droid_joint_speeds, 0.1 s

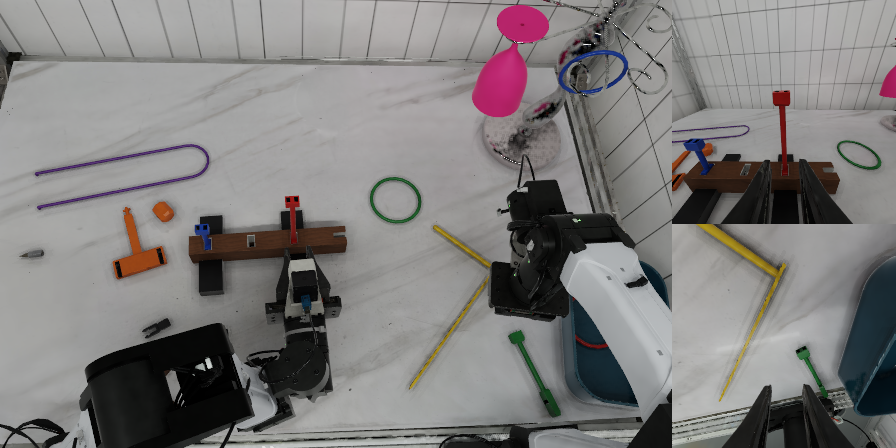R joints 2 80 55 -66 6 14, 217 -310 92, -2 -10 -99, -19 -98 10, 31. L joints -69 122 41 88 -74 7, 286 11 131, 99 10 4, 10 -100 -1, 26. Camera 0 11 849, 42 -7 -90, -3 -100 6

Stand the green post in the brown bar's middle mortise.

[-0.22, 0.21, 0.03, -0.09, 0.04, -0.78, 0.65, 0.00, 0.00, 0.00, 0.00, 0.00, 0.00, 0.71]
